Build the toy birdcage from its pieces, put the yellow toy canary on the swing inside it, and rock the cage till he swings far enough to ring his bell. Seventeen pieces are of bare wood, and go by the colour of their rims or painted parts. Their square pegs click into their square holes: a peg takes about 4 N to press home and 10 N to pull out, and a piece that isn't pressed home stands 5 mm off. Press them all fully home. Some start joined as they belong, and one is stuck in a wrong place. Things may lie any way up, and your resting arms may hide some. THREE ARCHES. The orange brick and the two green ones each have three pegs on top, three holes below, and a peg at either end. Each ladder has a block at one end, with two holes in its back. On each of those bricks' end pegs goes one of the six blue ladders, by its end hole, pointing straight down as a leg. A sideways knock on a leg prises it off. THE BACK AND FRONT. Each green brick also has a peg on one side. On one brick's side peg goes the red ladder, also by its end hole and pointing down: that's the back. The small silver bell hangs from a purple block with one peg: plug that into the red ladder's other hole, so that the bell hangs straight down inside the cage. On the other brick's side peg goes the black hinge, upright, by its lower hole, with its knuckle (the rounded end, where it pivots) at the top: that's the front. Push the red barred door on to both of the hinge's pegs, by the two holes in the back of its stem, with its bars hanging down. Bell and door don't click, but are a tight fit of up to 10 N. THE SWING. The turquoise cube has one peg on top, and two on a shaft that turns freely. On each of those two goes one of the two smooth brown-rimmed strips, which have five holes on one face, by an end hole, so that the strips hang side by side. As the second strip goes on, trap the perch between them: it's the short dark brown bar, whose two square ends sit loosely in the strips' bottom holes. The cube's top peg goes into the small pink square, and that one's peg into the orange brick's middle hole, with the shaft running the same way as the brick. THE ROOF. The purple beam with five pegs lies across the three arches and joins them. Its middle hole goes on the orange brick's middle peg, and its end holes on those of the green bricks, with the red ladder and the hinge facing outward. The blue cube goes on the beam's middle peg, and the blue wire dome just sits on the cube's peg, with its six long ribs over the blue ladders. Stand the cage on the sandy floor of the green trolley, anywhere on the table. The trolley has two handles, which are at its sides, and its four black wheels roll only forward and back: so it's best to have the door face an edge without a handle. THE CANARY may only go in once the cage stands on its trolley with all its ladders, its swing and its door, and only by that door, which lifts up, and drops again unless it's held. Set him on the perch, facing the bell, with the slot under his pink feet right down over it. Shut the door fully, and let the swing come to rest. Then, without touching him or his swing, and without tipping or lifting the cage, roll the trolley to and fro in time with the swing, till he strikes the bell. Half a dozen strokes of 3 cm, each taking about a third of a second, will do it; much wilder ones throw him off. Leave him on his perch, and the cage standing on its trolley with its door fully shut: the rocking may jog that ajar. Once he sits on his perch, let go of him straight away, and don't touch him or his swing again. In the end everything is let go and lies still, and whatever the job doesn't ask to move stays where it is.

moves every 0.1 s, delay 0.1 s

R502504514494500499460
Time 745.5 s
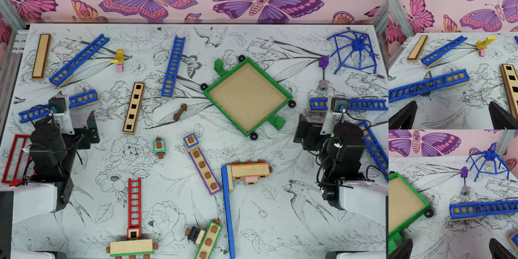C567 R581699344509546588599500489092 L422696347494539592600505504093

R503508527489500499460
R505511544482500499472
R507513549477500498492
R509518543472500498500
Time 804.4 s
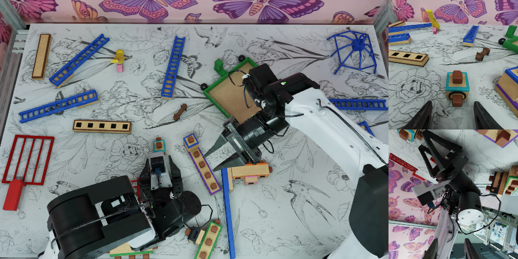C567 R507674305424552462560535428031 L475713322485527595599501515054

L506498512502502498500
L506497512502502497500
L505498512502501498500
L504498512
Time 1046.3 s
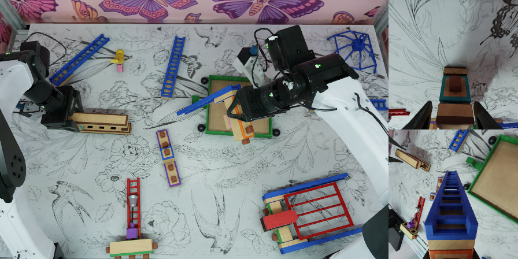C567 R521669333445582512580548537031 L422707345526596497506501600054

L501502502
L501502502
L501502502
L501501501
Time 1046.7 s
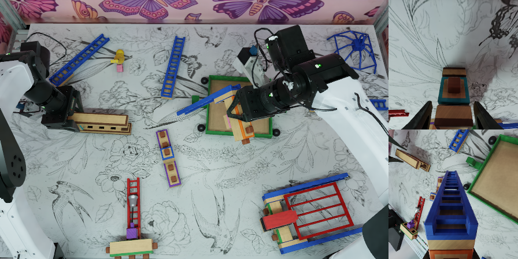C567 R521669333445582512580548537031 L422708346526597498506501600054

hold
hold
hold
hold
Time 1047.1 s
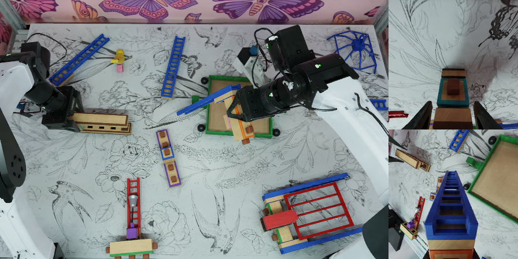C567 R521669333445582512580548537031 L422708346526597498506500600054

hold
L500500500500500500460
L500500500500500500460
L500500500500500500464
L500500500500500500470
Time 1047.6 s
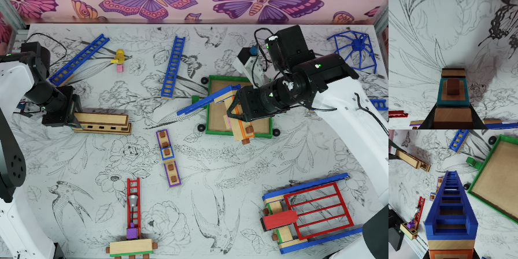C567 R521669333445582512580548537031 L422708346526596498506500600031

L500500500500500500470
L500500500500500500470
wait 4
L500500500500500500526
L500500500500500500526
L500500500500500500523
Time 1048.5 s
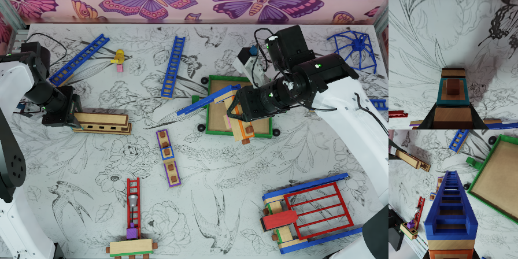C567 R521669333445582512580548537031 L422708346526596498506500600044

hold
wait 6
L499501500500500507500
L498502500501500514500
L498502500501500519500
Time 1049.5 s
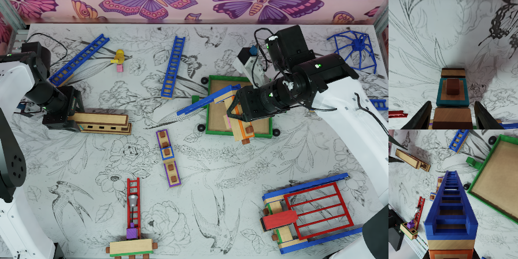C567 R521669333445582512580548537031 L423709346525597498506501600055

L495499502502499523500
L490494505504498524500
L487491506505498525500
L486490505505498526500
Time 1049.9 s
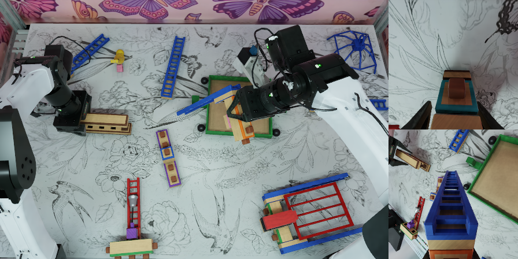C567 R521669333445582512580548537031 L425712345507600495508504600055

L487488505506498526500
L487487505506498527500
L487487505506498527500
L486486505506498527500
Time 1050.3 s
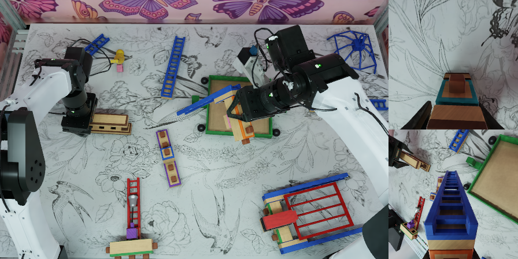C567 R521669333445582512580548537031 L425713345485599497508504600055

L486488504506498527500
L485490503505498527500
L486493502504498527500
L486495502503498521500
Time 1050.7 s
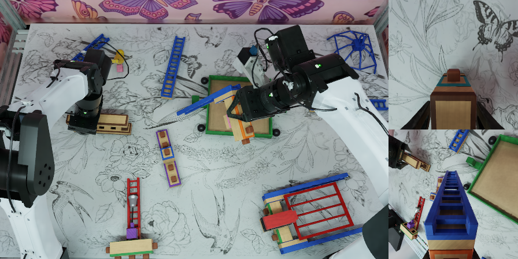C567 R521669333445582512580548537031 L424711346464593502508501600055

L487496501501498514500
L487495501501499509500
L488494501501499507500
L490494500500499506500
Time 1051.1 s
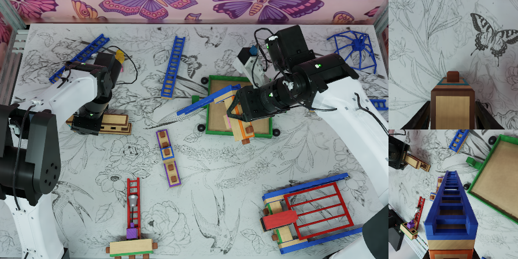C567 R521669333445582512580548537031 L423712346455589503507500600055

L491495500500499506500
L493496500500500505500
L495497500500500503500
L497498500
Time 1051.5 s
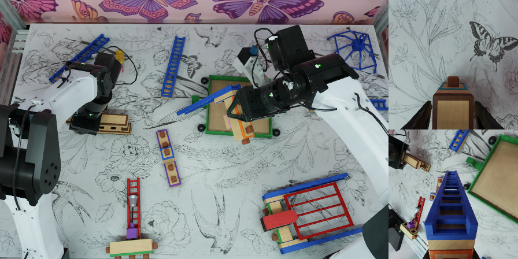C567 R521669333445582512580548537031 L422711346451587504506499600055

hold
hold
hold
hold
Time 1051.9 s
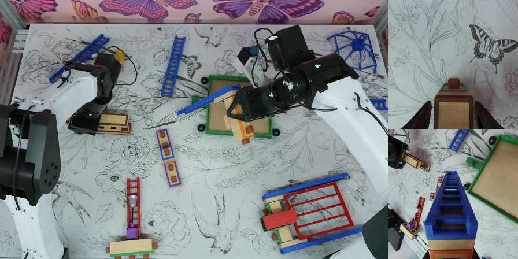C567 R521669333445582512580548537031 L421710346450586503506500600055

hold
L501500501500500499460
L501500501500500499460
L501500501500500499462
L501500501500501499470
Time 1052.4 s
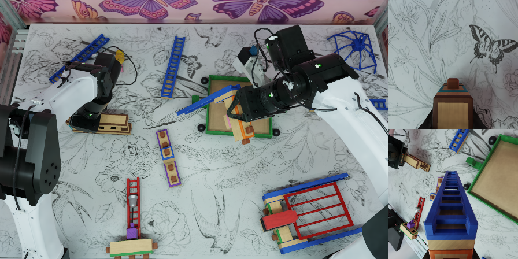C567 R521669333445582512580548537031 L421710346450586503506500600031

L501500501500500499470
L501500501500500499470
hold
hold
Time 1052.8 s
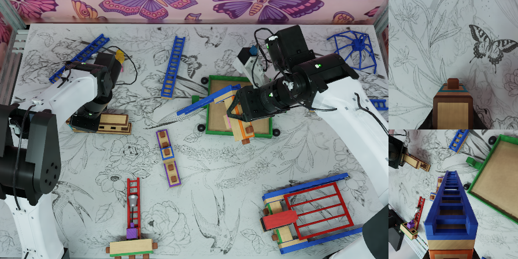C567 R521669333445582512580548537031 L421710346450586503506500600031

hold
hold
hold
hold
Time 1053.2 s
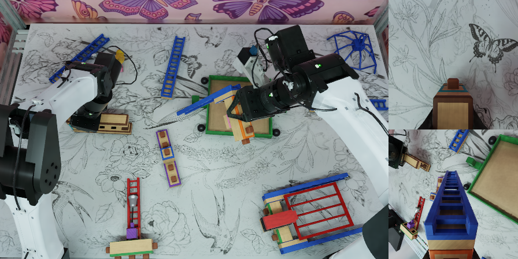C567 R521669333445582512580548537031 L421710346450587503506500600031

hold
R489490501501505504490 L500494500
R478481502503511508490 L500489500
R462471501503520516490 L501479503502502496490
R450464500502527522490 L501472505503504492490
R445474502498534526490 L503474515510510483490
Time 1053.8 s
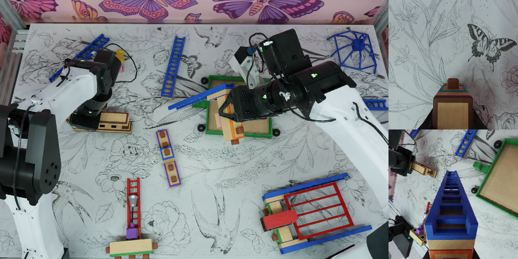C567 R514665331440578518579554530031 L422709347452588503507501600031

R445486507495539528490 L505475526518516475490
R449506510490541529490 L508476535525524472490
R451517514488543530490 L511479540529531472490
R450512517487539535490 L515479544532539478490
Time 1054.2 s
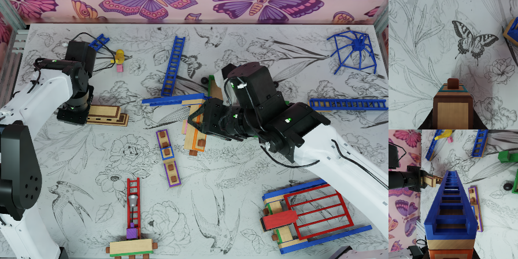C567 R498668326432566531570571501031 L421704350474595517517487598031

R446502519488536540490 L517475546534543483490
R448493521491528540490 L518467544537546489490
R453487520492522538490 L517460542540548494490
R466481518496516531490 L516454535543548500490
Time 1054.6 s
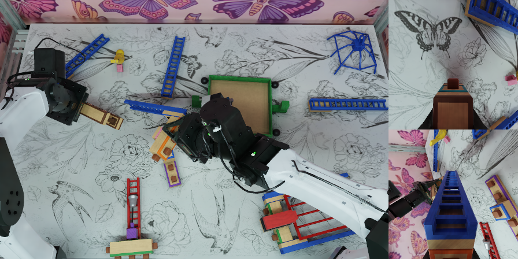C567 R483676325425552542543585471031 L422704357503591541544462581031

R475478516498511525490 L515451531545547504490
R482481513500508519490 L514448525546546508490
R485487510501506514490 L513445521548545512490
R489494507501504509490 L512444515549543515490
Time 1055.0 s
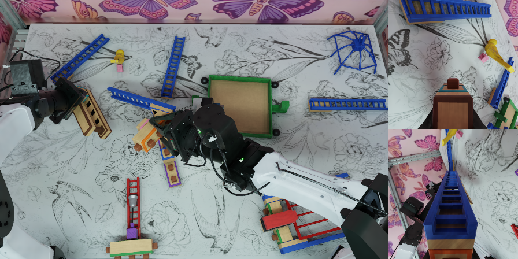C567 R476673328419537546521591463031 L424699361525576560570443543031

R493497506501504506490 L512443510550541518490
R496499506502504504490 L513443505552539520490
R497500506502503503490 L514443501553538522490
R497501506503503502490 L515444496553537524490
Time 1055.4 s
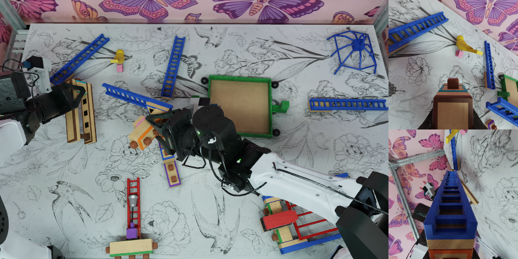C567 R475671328418533547515591462031 L425693361542557570583445496031

R497501505503503501490 L516444493554536526490
R497501505502503501490 L519446489555534528490
R499500503 L521449485555533529490
R500499502 L523453481555531529490
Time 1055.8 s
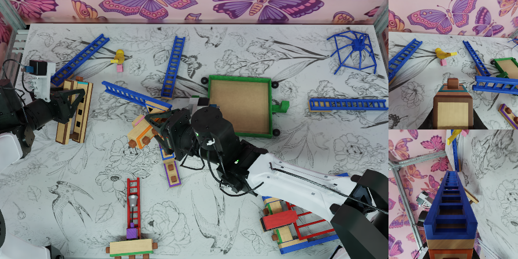C567 R474672329419532549514592463031 L428686358555539574583470454031

L524456479555530529490
L526460477556529530490
L529463476556529530490
L534468476556528530490
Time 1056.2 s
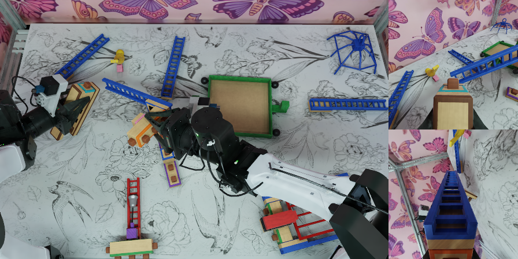C567 R474671330419530550513593464031 L433682353567524570570511429031

L539475475556528530490
L543483474555527528490
L548490473554527527490
L548492470553526525490
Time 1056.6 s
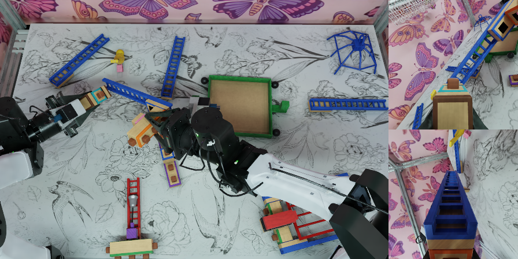C567 R474671330419531550513592464031 L442679347579513560544557430031

L548490467554524523490
L542483468543518516490
L537480471531511510490
L524480479521506505490
